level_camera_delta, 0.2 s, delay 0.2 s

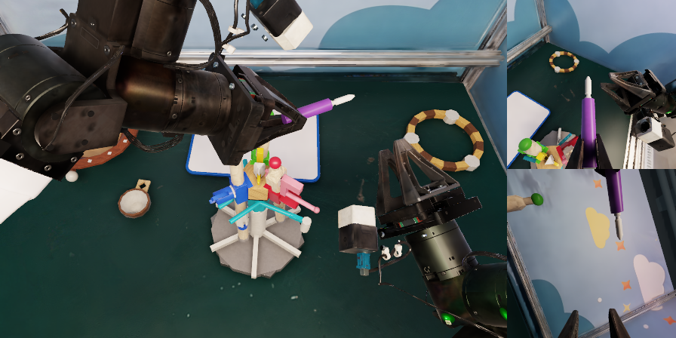R 176 365 257, -34 -31 89, 31 -93 -20, 26. L 43 303 263, 84 48 26, 39 -21 -89, 12. Camera 703, 1 84 54, 100 -1 0

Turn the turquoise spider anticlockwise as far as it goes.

R499505491478492520501 L441521478505489502488
